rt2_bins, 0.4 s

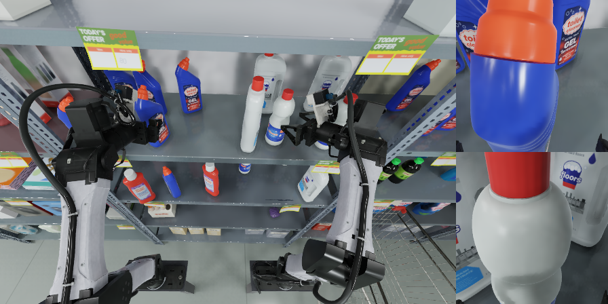R 374 -228 507, 74 61 -29, 63 -78 -2, 92. L 358 233 517, 92 -16 -37, -18 -98 -1, 88. Camera -70 -11 898, 63 -2 -78, 0 -100 2

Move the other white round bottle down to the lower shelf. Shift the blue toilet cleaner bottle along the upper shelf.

0 147 143 128 128 128 128 0 156 124 127 128 129 129 13
